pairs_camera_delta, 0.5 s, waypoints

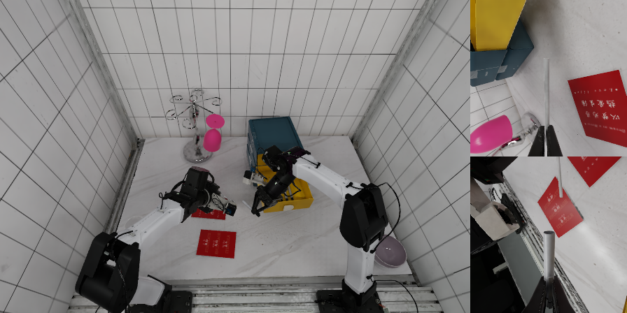R 69 184 807, -59 76 28, 51 8 86, 9. L -65 140 884, 41 5 91, -37 92 12, 2. Camera 906, 1 -64 -77

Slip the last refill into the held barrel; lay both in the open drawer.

R: grip=-9 | L: position x=+22 y=-17 z=-27 rotation rx=+7.6 ry=+4.3 rz=+2.2 grip=-2
